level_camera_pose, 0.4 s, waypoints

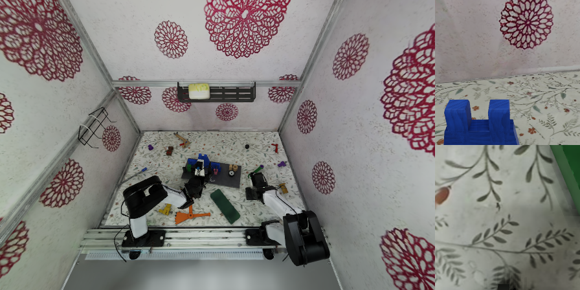R 199 872 344, -8 93 35, 100 6 5, 7. L -76 727 465, 18 1 98, 98 1 -18, 61. Camera 887, 0 77 64, 100 0 0
R550718336492593535600506505007 L481682366518501598598501482061

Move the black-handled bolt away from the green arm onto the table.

R549713336491593534600507506000 L481682367517501599599501483060
